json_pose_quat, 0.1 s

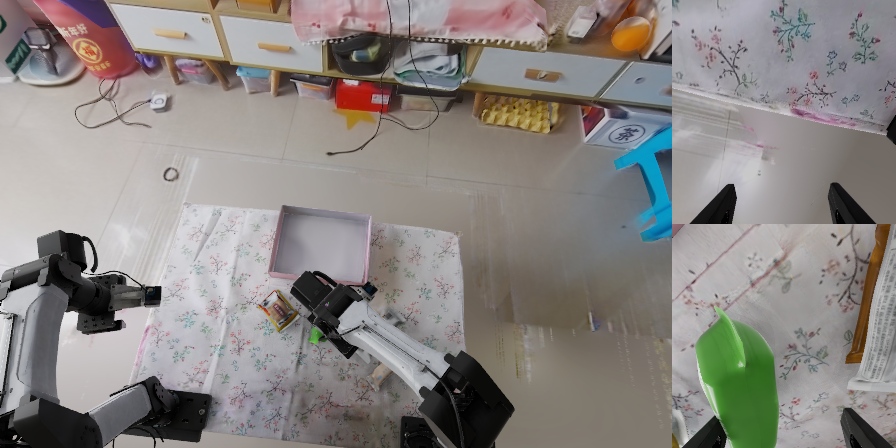R 193 -53 55, -1 -1 -100, -61 -79 2, 76. L 180 410 124, -1 0 -100, -97 -24 0, 62. Camera 70 -48 920, 41 3 -91, 10 -99 2
{"right": {"position": [0.193, -0.053, 0.055], "rotation": [0.008, 0.947, -0.320, -0.003], "gripper": 0.076}, "left": {"position": [0.180, 0.410, 0.124], "rotation": [0.000, -0.788, 0.616, 0.004], "gripper": 0.062}}

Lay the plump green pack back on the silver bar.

{"right": {"position": [0.192, -0.056, 0.060], "rotation": [0.002, 0.947, -0.321, 0.002]}, "left": {"rotation": [0.000, -0.788, 0.615, 0.003], "gripper": 0.063}}
